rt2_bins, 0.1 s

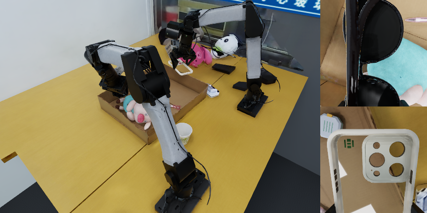R 363 -183 145, 18 -7 -98, -43 -90 -2, 74. L 434 172 140, 12 -40 -91, -95 -32 2, 54. Camera -134 586 651, 48 -58 -66, -77 -64 1

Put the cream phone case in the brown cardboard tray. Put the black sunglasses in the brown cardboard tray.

0 125 135 126 128 128 131 75 131 118 128 128 128 128 128
